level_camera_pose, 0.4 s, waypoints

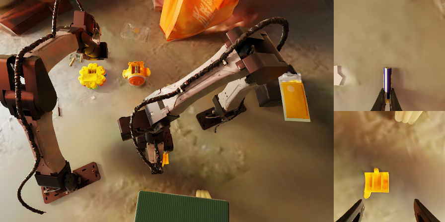R -47 642 72, -4 91 -40, -99 -8 -6, 71. L -295 686 503, 5 93 37, 100 -5 1, 8. Camera 701, -1 94 33, 100 1 0
R488660268496591460401492494071 L426672376505593537600495501008

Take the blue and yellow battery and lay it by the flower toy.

R493663268504591459400501492072 L422673377498593538600501505000
